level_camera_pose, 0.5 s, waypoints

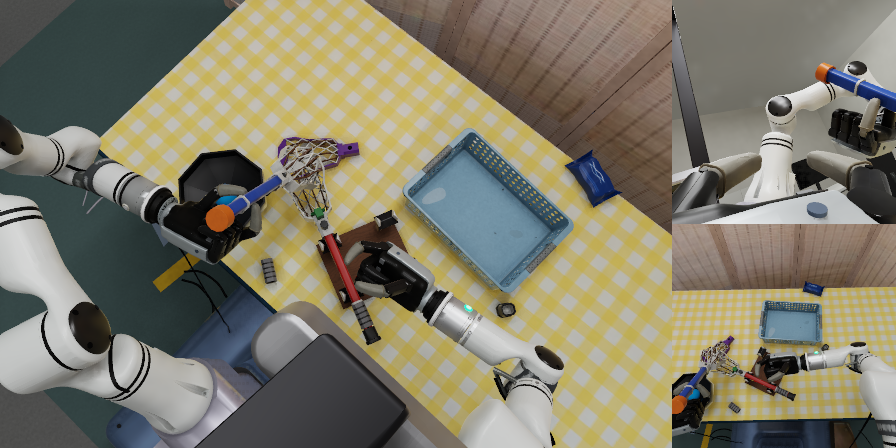R 27 793 112, -80 -59 -13, -40 36 85, 33, tips -10 72 129, -9 129 136, -15 89 80, -33 88 75, -52 93 72. L -129 750 218, 75 -47 46, 62 26 -74, 16, tips -7 80 127, -5 122 135, 5 90 80, 22 91 75, 41 97 72. Camera 1110, 0 97 23, 100 0 0
R507698278420441487460536585033t500500500i500500500m500500500r500500500l500500500 L468687304575453546562526426016t500500500i500500500m500500500r500500500l500500500

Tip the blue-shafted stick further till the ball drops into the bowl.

R508695278411462475462533586038i500499500 L481690293582448523545537419000
